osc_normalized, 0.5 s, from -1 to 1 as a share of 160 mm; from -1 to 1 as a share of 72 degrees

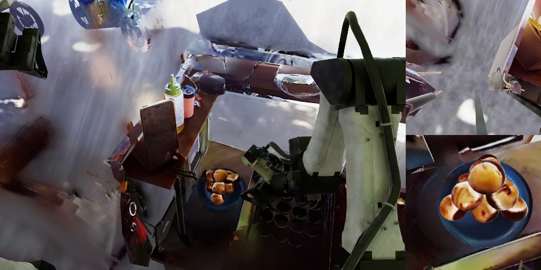R 347 -140 -125, 45 59 -67, 77 -63 -4, 62. L 269 269 304, 47 0 -88, -2 -100 -1, 92. Camera -130 -11 542, 72 -1 -70, -4 -100 -3

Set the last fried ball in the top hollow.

[-0.002, -0.002, 0.005, 0.000, -0.004, -0.002, -0.36, 0.000, 0.000, 0.000, 0.000, 0.000, 0.000, -1.00]
